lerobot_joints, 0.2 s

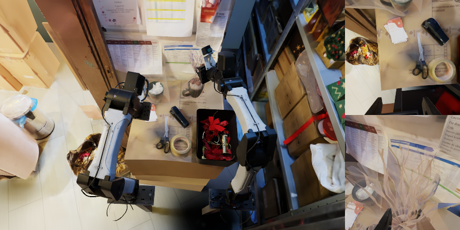R joints 13 106 99 -22 -20 -9, 521 -54 291, 72 52 -46, 57 -82 -3, 30. L joints -10 79 96 -86 -1 -4, 274 185 282, 36 -4 -93, -10 -100 0, 51. Camera -122 42 979, 49 2 -87, 5 -100 1
{"right_j1.pos": 12.6, "right_j2.pos": 105.9, "right_j3.pos": 99.1, "right_j4.pos": -22.3, "right_j5.pos": -20.2, "right_j6.pos": -9.1, "right_grip.pos": 32, "left_j1.pos": -10.4, "left_j2.pos": 79.4, "left_j3.pos": 96.5, "left_j4.pos": -85.8, "left_j5.pos": -1.3, "left_j6.pos": -4.4, "left_grip.pos": 54}

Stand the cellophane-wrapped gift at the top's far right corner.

{"right_j1.pos": 8.1, "right_j2.pos": 107.7, "right_j3.pos": 101.7, "right_j4.pos": -18.0, "right_j5.pos": -24.1, "right_j6.pos": -10.4, "right_grip.pos": 0, "left_j1.pos": -20.3, "left_j2.pos": 81.1, "left_j3.pos": 95.3, "left_j4.pos": -87.0, "left_j5.pos": -5.4, "left_j6.pos": -15.6, "left_grip.pos": 53}
